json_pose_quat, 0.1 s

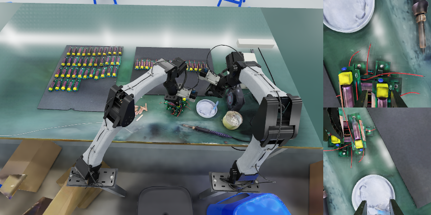R 390 -208 135, 21 46 -87, 91 -41 1, 29. L 357 -68 82, -11 -36 -93, -93 36 -2, 29. Camera -131 3 836, 52 2 -86, 3 -100 0
{"right": {"position": [0.390, -0.208, 0.135], "rotation": [0.139, -0.809, -0.527, -0.219], "gripper": 0.029}, "left": {"position": [0.357, -0.068, 0.082], "rotation": [0.149, 0.555, -0.810, 0.117], "gripper": 0.029}}

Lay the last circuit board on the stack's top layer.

{"right": {"position": [0.390, -0.208, 0.134], "rotation": [0.138, -0.810, -0.527, -0.219], "gripper": 0.030}, "left": {"position": [0.351, -0.063, 0.120], "rotation": [0.144, 0.546, -0.810, 0.155], "gripper": 0.030}}
